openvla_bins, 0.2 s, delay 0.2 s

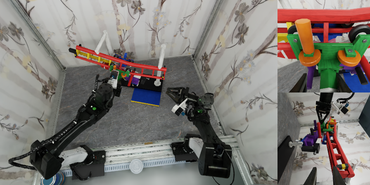R 162 -6 772, -93 -33 12, 8 -53 -84, 25. L -130 -73 800, 17 -69 70, 95 31 8, 46. Camera 961, -2 -51 -86

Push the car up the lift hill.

128 128 128 128 128 128 65 128 128 128 128 128 128 121
